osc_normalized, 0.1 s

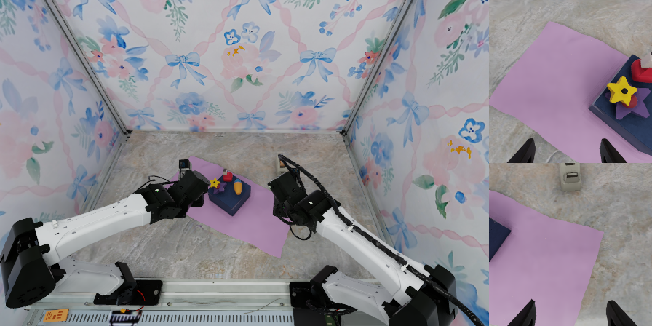R 240 -202 166, 56 -6 -82, -9 -100 1, 58. L 284 127 167, 70 5 -71, 8 -100 0, 56. Camera -115 -58 822, 62 0 -78, 1 -100 1

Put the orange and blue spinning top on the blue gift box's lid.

done
